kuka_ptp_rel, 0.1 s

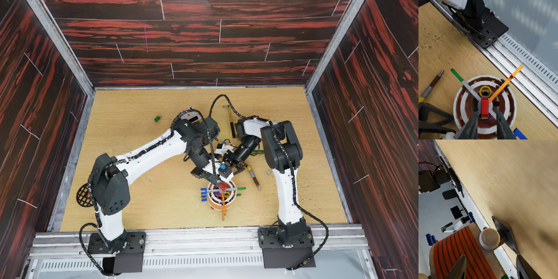R joints 17 133 86 -88 -53 -32, 238 -95 57, -63 65 -43, 4 -52 -85, 51. L joints -49 109 96 -70 45 81, 158 -60 185, -50 -52 -70, -73 68 2, 22. Camera -108 -8 936, 50 -3 -86, -3 -100 1

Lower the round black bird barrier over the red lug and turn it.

R: PTP_REL {A1 -0.47, A2 -1.31, A3 -0.46, A4 0.48, A5 0.46, A6 -0.41}
R: GRIP(51.5)
L: PTP_REL {A1 0.33, A2 -0.30, A3 -0.41, A4 -0.23, A5 -0.46, A6 -0.32}
L: GRIP(23.4)
